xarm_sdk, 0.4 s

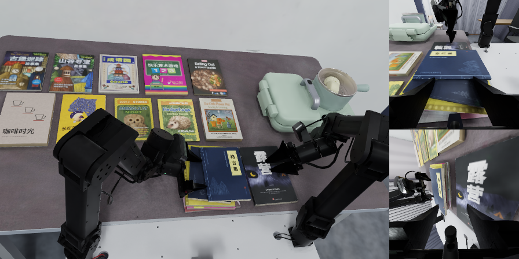R 203 -250 72, 0 80 -60, -1 -60 -80, 65. L 194 -23 55, -1 -91 -42, -100 1 1, 87. Camera -251 201 839, 60 -23 -77, -14 -97 18
right.set_servo_cartesian([203.4, -250.3, 72.3, -126.9, 0.4, -0.6])
right.set_gripper_position(629)
left.set_servo_cartesian([194.0, -23.4, 55.0, 178.8, -65.4, -89.3])
left.set_gripper_position(838)

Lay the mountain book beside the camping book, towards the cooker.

right.set_servo_cartesian([202.4, -172.2, 61.1, -122.1, 0.3, 1.0])
right.set_gripper_position(616)
left.set_servo_cartesian([196.6, -16.3, 47.1, 178.1, -64.4, -86.1])
left.set_gripper_position(850)
